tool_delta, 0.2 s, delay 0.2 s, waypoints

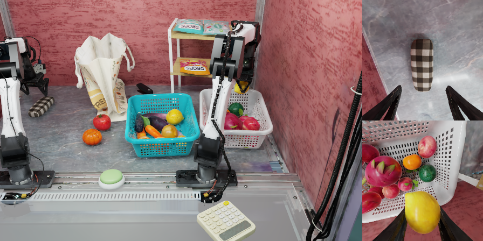R 256 589 1245, 5 99 13, 20 -13 97, 53. L -636 667 1336, 4 98 22, 99 -1 -16, 84. Camera 761, 0 52 86, 100 0 0

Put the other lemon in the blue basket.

R530479491503500499494 L500500500499500501500
